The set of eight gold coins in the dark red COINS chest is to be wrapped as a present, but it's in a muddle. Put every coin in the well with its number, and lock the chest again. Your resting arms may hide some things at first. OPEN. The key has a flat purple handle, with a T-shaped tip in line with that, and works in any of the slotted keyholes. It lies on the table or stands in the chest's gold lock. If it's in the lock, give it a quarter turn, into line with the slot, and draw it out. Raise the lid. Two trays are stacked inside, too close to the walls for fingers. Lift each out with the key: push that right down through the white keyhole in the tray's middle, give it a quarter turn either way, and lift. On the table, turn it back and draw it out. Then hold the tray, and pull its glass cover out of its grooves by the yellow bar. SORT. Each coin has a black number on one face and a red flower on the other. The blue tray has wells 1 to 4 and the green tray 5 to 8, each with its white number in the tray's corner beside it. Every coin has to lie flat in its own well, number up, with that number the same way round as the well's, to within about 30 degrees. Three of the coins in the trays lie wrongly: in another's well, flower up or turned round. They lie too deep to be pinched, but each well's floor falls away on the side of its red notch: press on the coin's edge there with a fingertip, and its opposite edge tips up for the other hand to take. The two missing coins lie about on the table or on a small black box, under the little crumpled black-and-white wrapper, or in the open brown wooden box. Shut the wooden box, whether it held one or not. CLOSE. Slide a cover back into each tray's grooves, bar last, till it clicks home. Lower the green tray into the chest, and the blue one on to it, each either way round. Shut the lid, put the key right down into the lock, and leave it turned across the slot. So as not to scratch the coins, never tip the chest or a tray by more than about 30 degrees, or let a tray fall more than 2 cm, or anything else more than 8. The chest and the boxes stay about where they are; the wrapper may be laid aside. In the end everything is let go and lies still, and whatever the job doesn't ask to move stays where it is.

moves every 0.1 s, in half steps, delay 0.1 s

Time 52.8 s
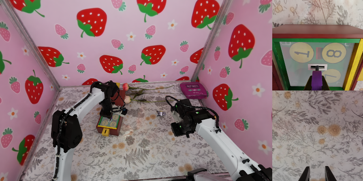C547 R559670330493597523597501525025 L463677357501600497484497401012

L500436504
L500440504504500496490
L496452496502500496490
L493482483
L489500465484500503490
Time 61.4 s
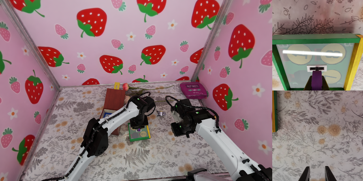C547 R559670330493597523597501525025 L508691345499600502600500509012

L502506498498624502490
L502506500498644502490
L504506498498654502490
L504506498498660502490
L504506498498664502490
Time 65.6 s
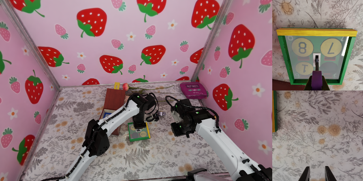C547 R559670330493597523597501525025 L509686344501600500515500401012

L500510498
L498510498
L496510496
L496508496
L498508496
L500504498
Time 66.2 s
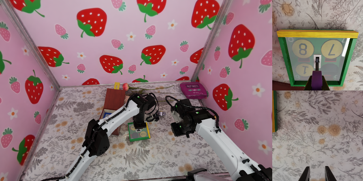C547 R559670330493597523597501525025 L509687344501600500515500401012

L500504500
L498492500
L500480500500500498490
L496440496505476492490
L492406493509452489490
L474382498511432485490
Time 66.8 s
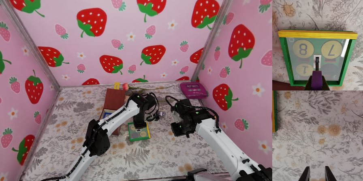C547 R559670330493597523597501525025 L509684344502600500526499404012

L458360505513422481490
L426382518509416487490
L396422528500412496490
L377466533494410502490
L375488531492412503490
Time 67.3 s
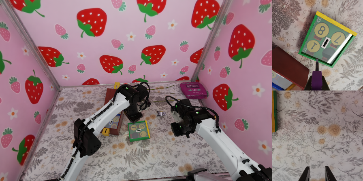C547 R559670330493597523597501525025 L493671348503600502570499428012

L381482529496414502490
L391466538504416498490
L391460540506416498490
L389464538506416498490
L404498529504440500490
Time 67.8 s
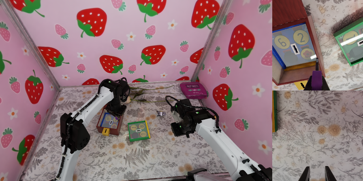C547 R559670330493597523597501525025 L470671355500600499596500473012

L420528520502464502490
L457560513504484500490
L483578515508494499490
L499546518514498497490
L504506524518498495490
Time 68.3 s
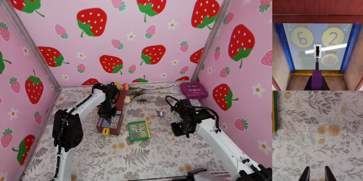C547 R559670330493597523597501525025 L462685354498600493599501483012

L504490524516498497490
L501490518512498499490
L499490514510498499490
L499490512508498499490
L499490510508498499490
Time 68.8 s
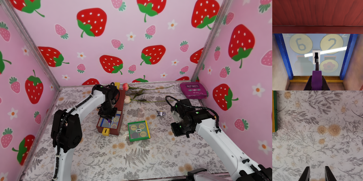C547 R559670330493597523597501525025 L463685356499600498599500483012

L499490508506500498490
L498490506
L500490506
L500490504
L498492500
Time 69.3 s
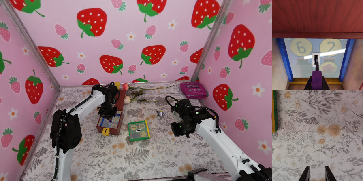C547 R559670330493597523597501525025 L463685358500600501599500484012

L494494494
L494496494
L494498494
L496498494
L496500494
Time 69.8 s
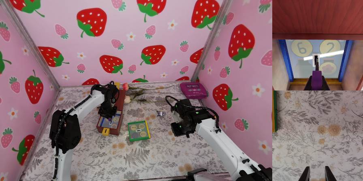C547 R559670330493597523597501525025 L463684358500600501599500484012

L498500496
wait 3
L501500508504500498490
L501498514506500498490
L501498514
L501500512
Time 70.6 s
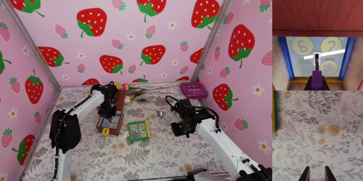C547 R559670330493597523597501525025 L462684357500600500599500484012

L503502510
L503504510
L503506510
L503510508502500500490
L502512506
L502516506498500502490
L502520504
L502520506
L502520504
L500520504
L502520504
L502522504
L502520504
L500520504
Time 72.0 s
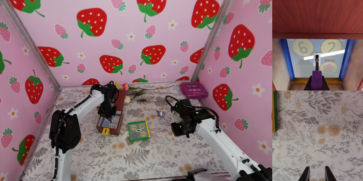C547 R559670330493597523597501525025 L463684358500600501599500484012

L502518504
L500512504
L500504504
hold
hold
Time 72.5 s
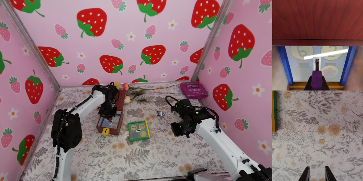C547 R559670330493597523597501525025 L463686358500600500599500484012

L500506500
L500512498
L500514498
L498520496
L498526496
L498528496
L498516496
L498510496
L498508496
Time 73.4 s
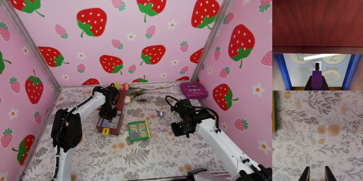C547 R559670330493597523597501525025 L463689358500600500599500484012

L498506496
L498504496
L498504496
L498504496
L498504496
L498504496
L498504496
L498504496
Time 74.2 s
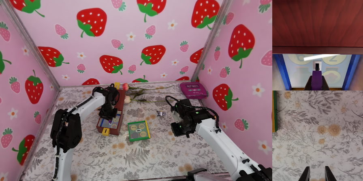C547 R559670330493597523597501525025 L463689358500600501599500484012

L498504496
L498504496
L498504496
L500504496498546500490
L500504496498590500490
L500504496498628500490
L502504496498646500490
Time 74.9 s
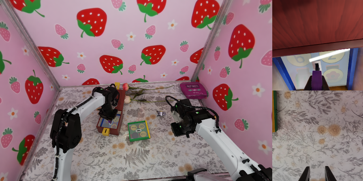C547 R559670330493597523597501525025 L463689358501600501590500455012

L502504496498656500490
L502504496498662500490
L502504496498664500490
L502504494498666502490
L502502494498622502490
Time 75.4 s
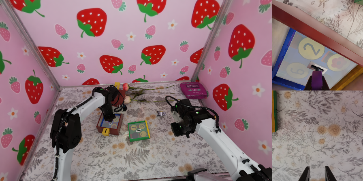C547 R559670330493597523597501525025 L463690358502600499509499400012

L502504496498576502490
L502496496498540500490
L502490496498522500490
L502484496498512500490
L502476498498506500490
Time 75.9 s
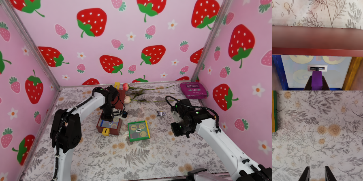C547 R559670330493597523597501525025 L463690358502600498485499401012

L504478500
L502478500
L502480500
L502480500
L502480500
L502480500
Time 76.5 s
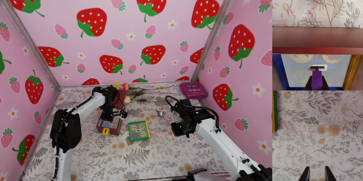C547 R559670330493597523597501525025 L463689358502600498485498401012

L502484500
L502484502
L502486502
L504486502
L504490502
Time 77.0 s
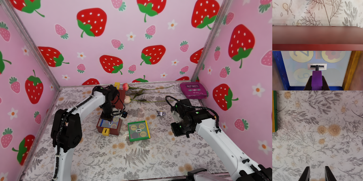C547 R559670330493597523597501525025 L463688358501600497484497401012

L504492502
L504494502
L504494502
L504494502
L502494502
L502494502
L502494502
L502494502
L502494502
L502494502
L502494502
L502472502
L502452502
L502434502
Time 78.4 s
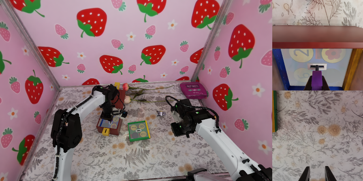C547 R559670330493597523597501525025 L463685358502600497484497401012

L500430500
L500430500
L500434500
L498440498504500500490
L497450492502500500490
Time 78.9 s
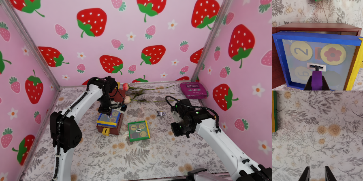C547 R559670330493597523597501525025 L463668359504600502484502401012

L495478490
L495490490
L496500494
hold
hold
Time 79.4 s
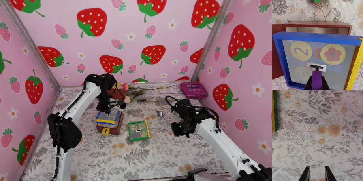C547 R559670330493597523597501525025 L463665357503600500484501401012

hold
L502502502
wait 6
L517504481500480500490
L535504459500460500490
L549504438498442498490
L558494426500434496490
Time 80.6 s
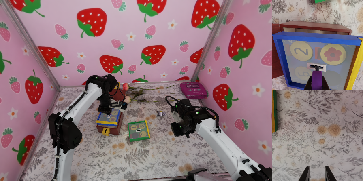C547 R559670330493597523597501525025 L467668351500600498500498400012

L558484430504428494490
L555486434504422494490
L553492436502420496490
L551498434500420496490
L549500432500420496490
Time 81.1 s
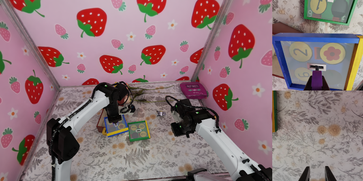C547 R559670330493597523597501525025 L478666340501600500536500407012

L550498430500418496490
L549494432500418496490
L549494432500418496490
L548498429500418498490
L546500427498418498490
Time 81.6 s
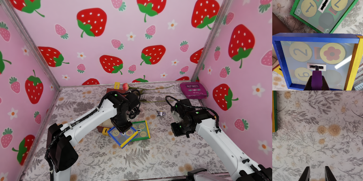C547 R559670330493597523597501525025 L489666327500600501573501431012

L546506429498418498490
L543512431498418498490
L537532439500418498490
L530550446500418500490
L523564458500420500490
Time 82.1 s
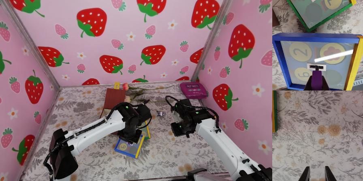C547 R559670330493597523597501525025 L499672312498600500596502473012

L523570468500422498490
L518578479502444496490
L513584487502464496490
L508566495500480496490
L506548498500488496490
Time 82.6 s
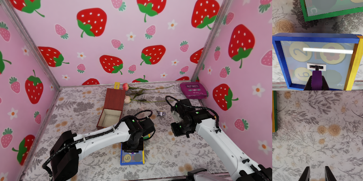C547 R559670330493597523597501525025 L500684308498600501600502499012

L504536498500494498490
L500540496
L493542491
L491544491496498506490
L491538491496498506490
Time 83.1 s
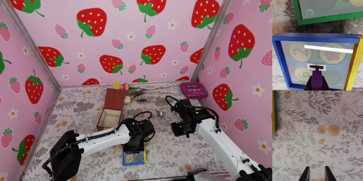C547 R559670330493597523597501525025 L502688309501600503600499502012

L491532491496498506490
L491530489496500506490
L489530489495500508490
L487528489495500508490
L487528489495500508490
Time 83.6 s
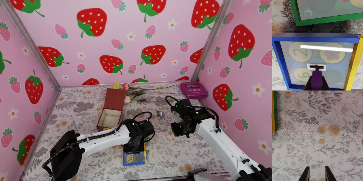C547 R559670330493597523597501525025 L502689310502600503600498502012

L487526489495500508490
L491518491496500506490
L494510494
L494510496
L494510496
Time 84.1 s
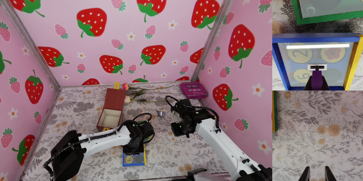C547 R559670330493597523597501525025 L502690309500600502600500502012

L494510496
L494508496
L496506496
L496504496
L496504496
L496504496
L496504496
L496504496
L496504498
L496504498
L496504498
L496504498
L496504498
L496504498500544502490
L498504498500588502490
L498504498500626502490
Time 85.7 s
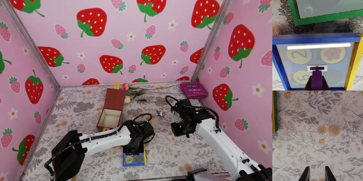C547 R559670330493597523597501525025 L502691309500600502599500489012

L498504498500646502490
L500504498500658502490
L500504498500662502490
L500504496500666502490
L500504496500666502490
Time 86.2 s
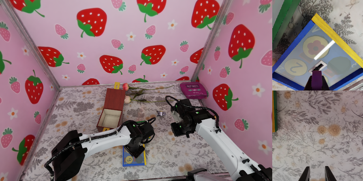C547 R559670330493597523597501525025 L502691309502600501547500412012

L500504496500622502490
L500504496500578502490
L500504498500542502490
L500504498500524502490
L500494496498514502490
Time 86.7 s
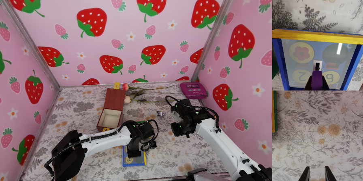C547 R559670330493597523597501525025 L502691309502600500509500400012

L500486496498510502490
L500478498498506502490
L500468498
L500468498
L498470498
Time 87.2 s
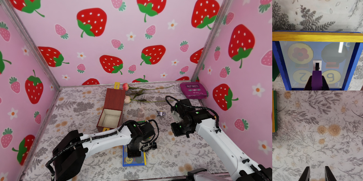C547 R559670330493597523597501525025 L502691309501600500505500400012

L500470498
L500470498
L500470498
L500470498
L502472500
